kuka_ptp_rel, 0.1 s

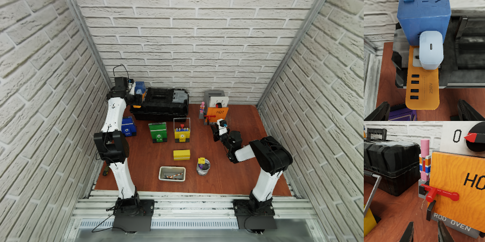R joints 17 108 34 69 -8 -4, 437 -143 132, 90 43 -11, 44 -90 4, 27. L joints 8 118 119 -49 7 9, 550 356 250, 68 -3 -73, -6 -100 -2, 79. Camera -117 68 885, 62 0 -78, 0 -100 1

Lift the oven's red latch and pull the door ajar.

R: PTP_REL {A1 3.01, A2 2.17, A3 0.96, A4 1.78, A5 6.37, A6 0.30}
R: GRIP(31.5)
L: GRIP(79.8)
